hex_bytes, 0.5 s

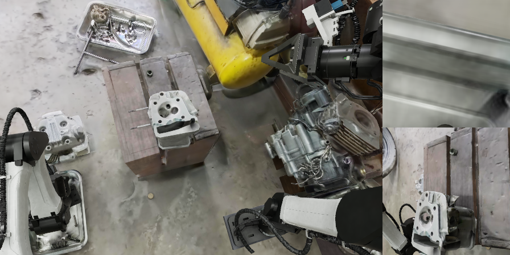R 234 436 306, -70 64 33, 71 67 22, 93. L -305 1006 115, -20 89 41, 91 1 42, 13. Camera 1022, 13 93 35, 99 -13 0

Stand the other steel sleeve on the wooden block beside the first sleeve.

80080080080080080000D8357E56B58297A781EFFF
